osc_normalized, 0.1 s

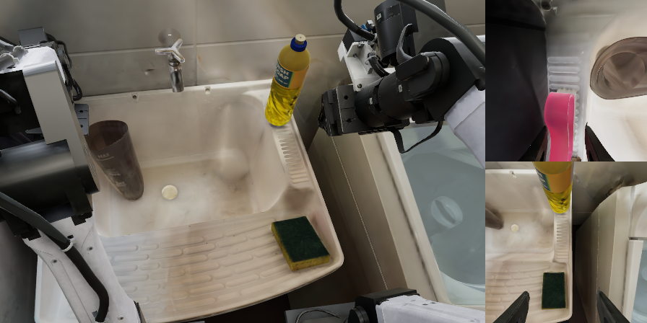R 298 -158 472, 45 3 -89, 9 -100 1, 64. L 420 333 273, 14 22 -97, 7 -98 -21, 35. Camera -18 92 902, 49 -16 -86, -13 -99 11

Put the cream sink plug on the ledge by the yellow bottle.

[0.019, 0.053, -0.080, 0.002, 0.001, 0.019, -0.40, -0.010, -0.006, 0.037, -0.003, 0.007, 0.000, 0.21]
